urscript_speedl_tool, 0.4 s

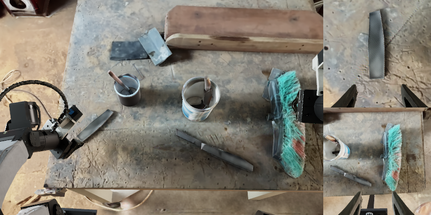R 321 555 248, 3 89 45, 100 -1 -6, 46. L -271 812 256, 37 86 35, 71 -2 -71, 65. Camera 864, 0 92 40, 100 0 0

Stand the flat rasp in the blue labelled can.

speedl(in_tool([0.000, 0.000, 0.000, 0.00, 0.00, 0.00]), a=5) # right
rq_move(128) # right
speedl(in_tool([-0.009, -0.002, 0.063, 0.00, 0.00, 0.00]), a=5) # left
rq_move(74) # left
